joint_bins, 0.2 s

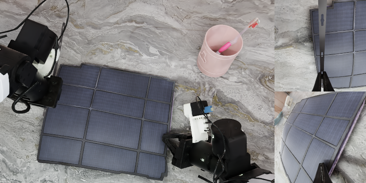R joints 18 79 14 28 -26 25, 266 -140 35, 54 64 -55, 30 -76 -58, 0. L joints -25 103 81 -54 2 -10, 351 141 96, 21 -12 -97, -27 -96 6, 4. Camera -5 -2 848, 44 -8 -90, -4 -100 7

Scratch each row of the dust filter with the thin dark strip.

128 128 128 128 128 128 0 139 135 130 113 127 137 0
